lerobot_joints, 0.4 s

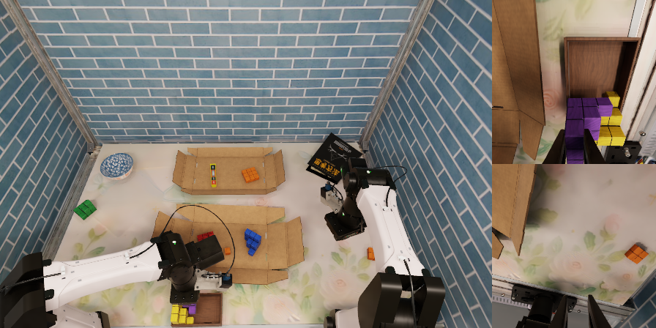R joints -5 82 76 -85 0 -25, 230 -326 168, -2 0 -100, 34 -94 -1, 19. L joints -64 86 62 -65 0 24, 112 81 86, 0 0 -100, -100 -4 0, 17. Camera -119 -62 895, 64 -1 -77, -1 -100 0
{"right_j1.pos": -5.2, "right_j2.pos": 81.7, "right_j3.pos": 76.3, "right_j4.pos": -85.0, "right_j5.pos": 0.3, "right_j6.pos": -25.5, "right_grip.pos": 21, "left_j1.pos": -63.6, "left_j2.pos": 86.3, "left_j3.pos": 61.5, "left_j4.pos": -65.2, "left_j5.pos": 0.1, "left_j6.pos": 24.4, "left_grip.pos": 19}

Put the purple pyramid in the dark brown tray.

{"right_j1.pos": -5.2, "right_j2.pos": 81.7, "right_j3.pos": 76.3, "right_j4.pos": -85.0, "right_j5.pos": 0.3, "right_j6.pos": -25.5, "right_grip.pos": 22, "left_j1.pos": -64.0, "left_j2.pos": 85.2, "left_j3.pos": 59.8, "left_j4.pos": -64.6, "left_j5.pos": 0.2, "left_j6.pos": 24.9, "left_grip.pos": 13}
